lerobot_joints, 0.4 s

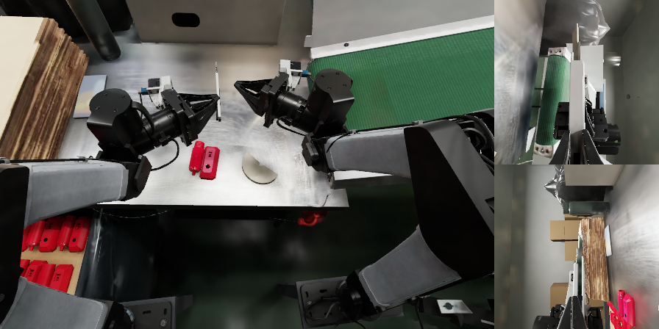R joints 10 103 42 58 -44 89, 422 -38 191, 60 80 -3, -4 -1 -100, 0. L joints -12 100 38 59 47 -90, 388 20 185, 51 -86 -4, 6 -1 100, 13. Camera 57 5 577, 43 -9 -90, -10 -99 5
{"right_j1.pos": 10.0, "right_j2.pos": 103.1, "right_j3.pos": 42.3, "right_j4.pos": 58.3, "right_j5.pos": -43.6, "right_j6.pos": 89.4, "right_grip.pos": 0, "left_j1.pos": -12.1, "left_j2.pos": 100.4, "left_j3.pos": 37.7, "left_j4.pos": 59.0, "left_j5.pos": 46.9, "left_j6.pos": -90.0, "left_grip.pos": 13}

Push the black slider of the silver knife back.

{"right_j1.pos": 10.0, "right_j2.pos": 103.9, "right_j3.pos": 42.5, "right_j4.pos": 60.7, "right_j5.pos": -42.7, "right_j6.pos": 90.0, "right_grip.pos": 0, "left_j1.pos": -12.5, "left_j2.pos": 98.9, "left_j3.pos": 36.4, "left_j4.pos": 61.5, "left_j5.pos": 45.6, "left_j6.pos": -90.9, "left_grip.pos": 0}
